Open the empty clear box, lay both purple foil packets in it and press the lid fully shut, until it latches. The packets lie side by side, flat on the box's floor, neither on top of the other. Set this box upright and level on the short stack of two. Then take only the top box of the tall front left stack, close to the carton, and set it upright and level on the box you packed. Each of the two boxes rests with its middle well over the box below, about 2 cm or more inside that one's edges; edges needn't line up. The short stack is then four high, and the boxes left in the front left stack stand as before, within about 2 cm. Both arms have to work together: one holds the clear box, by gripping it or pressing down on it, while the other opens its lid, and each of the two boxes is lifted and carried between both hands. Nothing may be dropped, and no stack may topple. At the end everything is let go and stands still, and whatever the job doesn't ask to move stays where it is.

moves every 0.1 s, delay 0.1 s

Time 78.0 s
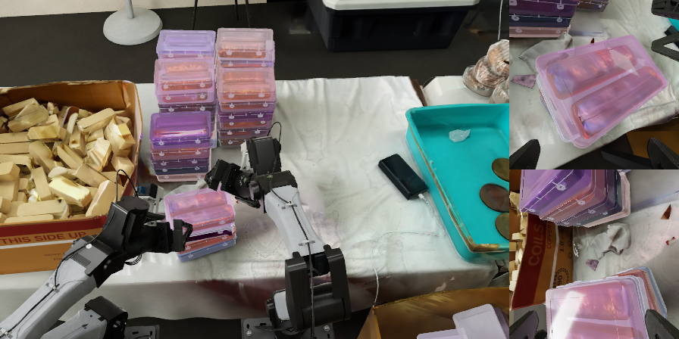C549 R483728437443565550577564503092 L455732410544561566590464473093

R526458501 L487451495501502502500
R524461502502496501500 L488456494501503501500
R513473500503495501500 L492471494502503501500
R503486499503495501500 L497486496502503500500
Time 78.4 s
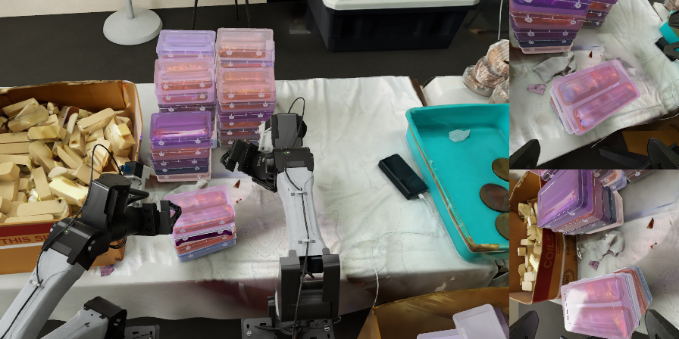C549 R493714438444566550577564501092 L451714409543561566590465474093

R497497496501496501500 L499500497500503501500
R498500496 L498504497
R499500496 L497504497
R499500496 L497504497
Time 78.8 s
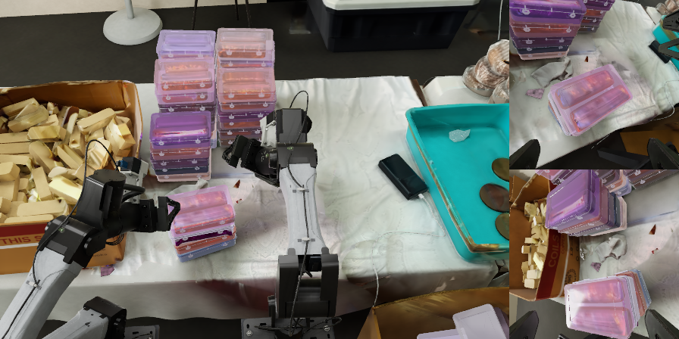C549 R493712438442565550576564505092 L451712409545560566589464472093

R499500497 L497502498
R499500498 L498502498
hold
hold
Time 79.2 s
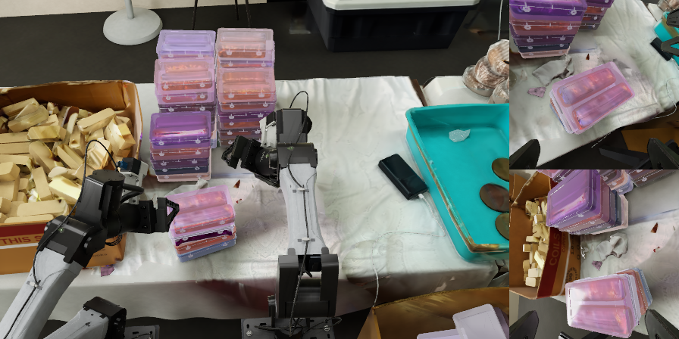C549 R493712438441565549576565506092 L451712409545561566589465471093

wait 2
L500502500
L500502500
L500502500
L500502500
L500502500
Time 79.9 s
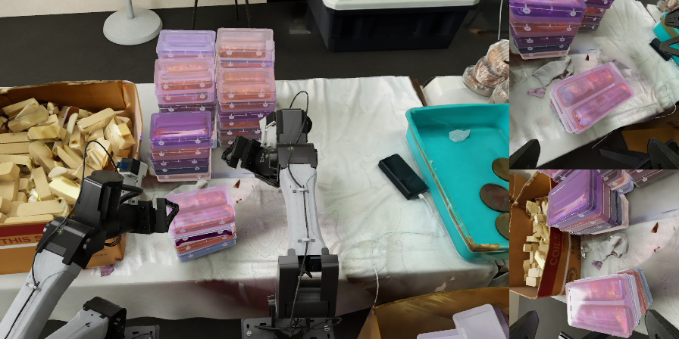C549 R493711438441564549576565506092 L450712408545560566589465471093

L500502500
L500502500
hold
hold
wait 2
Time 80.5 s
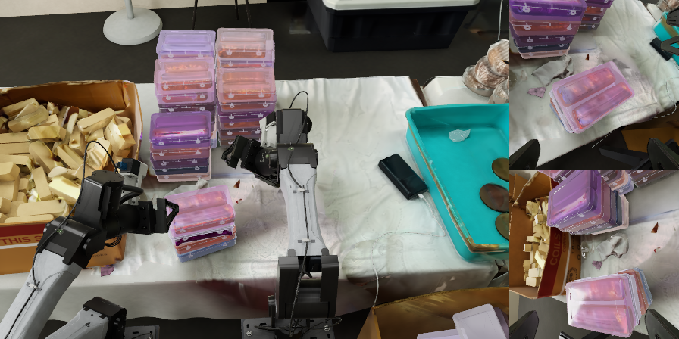C549 R493711438441564549576565506092 L450712408545560566589465471093

hold
hold
hold
hold
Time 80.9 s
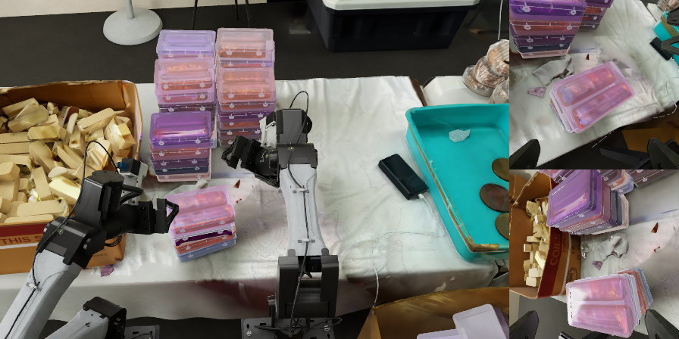C549 R493711438441564549576565506092 L450712408545561566589465471093

hold
hold
hold
hold
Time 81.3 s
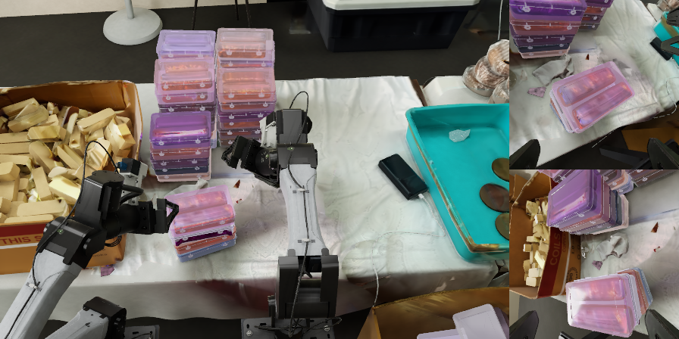C549 R493711437441564549576565506092 L450712408545561566589465471093

done
